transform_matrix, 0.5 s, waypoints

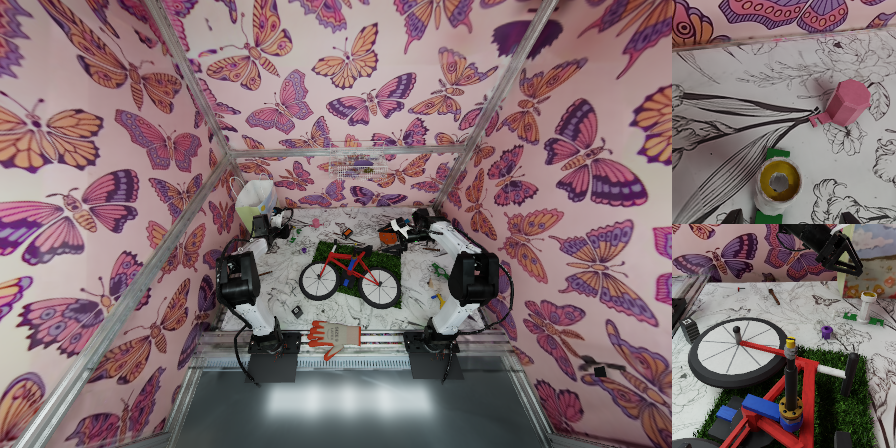R 333 -134 234, -1 97 -24, 100 1 1, 93. L 491 313 139, 78 -31 -54, -29 -95 13, 44. Camera -116 49 883, 64 1 -77, 0 -100 -2
right matrix: -0.009 1.000 -0.007 0.333 0.235 0.009 0.972 -0.134 0.972 0.007 -0.235 0.234; gripper: 0.093
left matrix: 0.550 -0.286 0.785 0.491 -0.050 -0.949 -0.311 0.313 0.834 0.132 -0.536 0.139; gripper: 0.044

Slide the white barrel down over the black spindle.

right matrix: -0.010 1.000 -0.007 0.333 0.235 0.009 0.972 -0.134 0.972 0.008 -0.235 0.234
left matrix: 0.382 -0.387 0.839 0.481 -0.133 -0.922 -0.364 0.323 0.915 0.027 -0.403 0.090; gripper: 0.045
